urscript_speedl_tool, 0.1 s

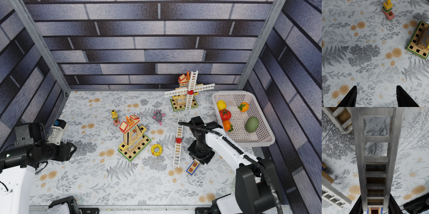R 173 798 338, 0 100 -3, 76 -2 -65, 31. L -383 668 336, 10 82 56, 98 0 -18, 57. Camera 874, 0 77 64, 100 0 0

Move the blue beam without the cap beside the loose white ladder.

speedl(in_tool([0.000, -0.001, 0.046, 0.00, -0.02, 0.43]), a=5) # right
rq_move(255) # right
speedl(in_tool([0.000, 0.000, 0.000, 0.00, 0.00, 0.00]), a=5) # left
rq_move(99) # left
